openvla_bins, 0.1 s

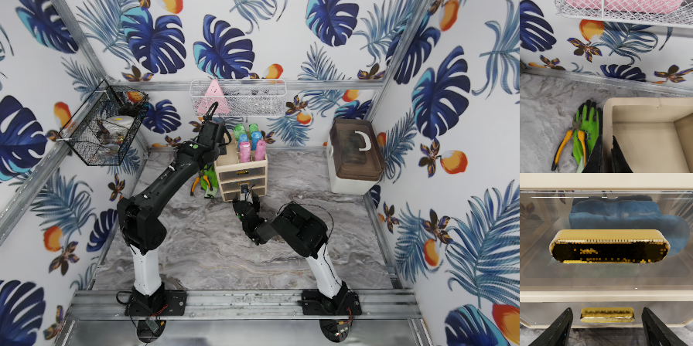R -67 98 974, -15 -57 81, 99 -13 10, 67. L -188 -116 876, -15 -27 95, 98 -14 12, 8. Camera 886, 0 -62 -78

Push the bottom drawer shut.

128 129 127 128 128 128 182 128 128 128 128 128 128 0
